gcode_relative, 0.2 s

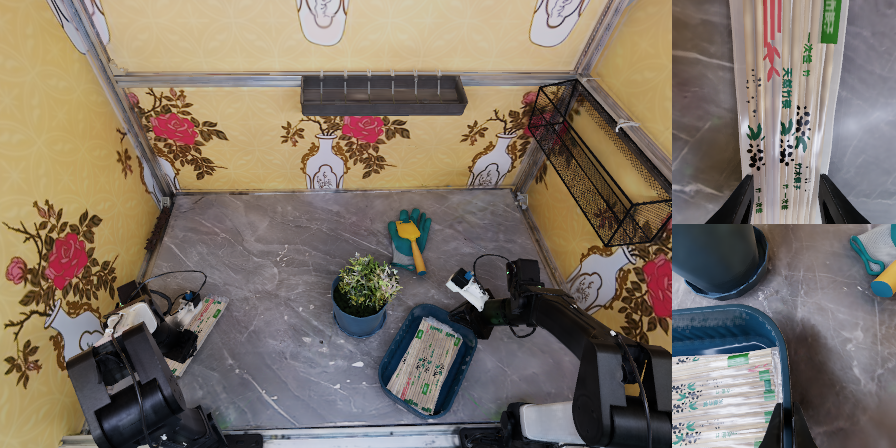R 262 -233 66, 31 61 -73, 79 -60 -16, 6. L 220 411 18, 18 -7 -98, -35 -94 0, 47. Camera -137 62 882, 65 -2 -76, -3 -100 0

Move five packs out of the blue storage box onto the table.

T1 G91 G1 X0.0 Y0.0 Z0.0 A0.0 B0.0 C0.0 S0.0
T2 G91 G1 X0.0 Y-0.3 Z-0.4 A-0.1 B0.1 C-0.1 S18.3
